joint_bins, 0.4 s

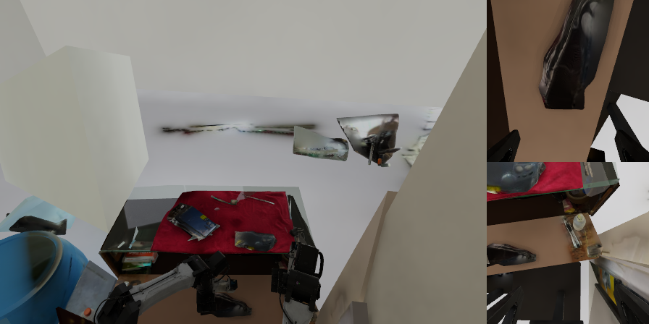R joints -12 76 98 -83 -6 -12, 279 -271 320, 49 1 -87, 3 -100 0, 95. L joints -37 101 79 -62 -2 37, 281 24 112, 11 -3 -99, -96 -26 -10, 95. Camera -128 -174 1103, 78 12 -61, 15 -99 0

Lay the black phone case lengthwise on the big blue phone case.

128 128 128 128 128 128 255 113 162 147 136 128 134 255
